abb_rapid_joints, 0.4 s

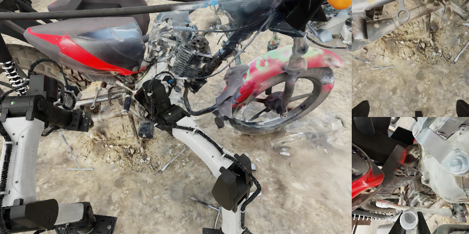R joints 47 109 109 -17 12 66, 425 118 542, 79 54 -29, 5 -54 -84, 12. L joints 13 76 98 -83 6 11, 273 325 499, 50 0 -87, 1 -100 0, 94. Camera -111 -57 1040, 64 4 -76, 10 -99 3
T_ROB_R: MoveAbsJ [46.5,109.3,109.2,-17.0,11.9,65.5], vmax, fine, tool0;
T_ROB_R: g_MoveTo 11.7;
T_ROB_L: MoveAbsJ [13.2,75.8,98.0,-83.1,6.3,11.1], vmax, fine, tool0;
T_ROB_L: g_MoveTo 94.0;

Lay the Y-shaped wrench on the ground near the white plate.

T_ROB_R: MoveAbsJ [45.8,105.2,110.9,-15.9,13.1,65.2], vmax, fine, tool0;
T_ROB_R: g_MoveTo 0.0;
